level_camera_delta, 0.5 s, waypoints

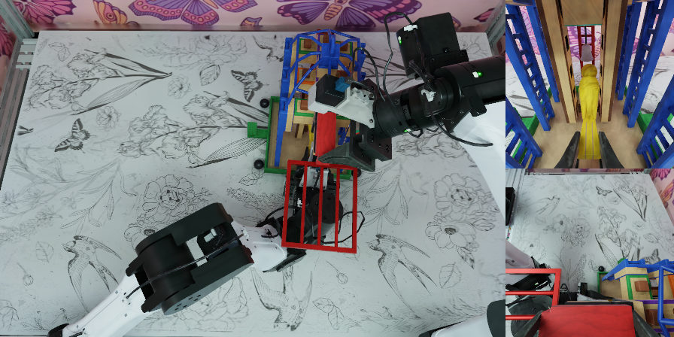R 112 592 314, -71 70 10, 10 -3 99, 76. L 117 803 383, 11 14 98, 99 3 -11, 18. Camera 866, 0 92 40, 100 0 0

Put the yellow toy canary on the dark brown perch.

R500500501500499500495 L500506501499499496482
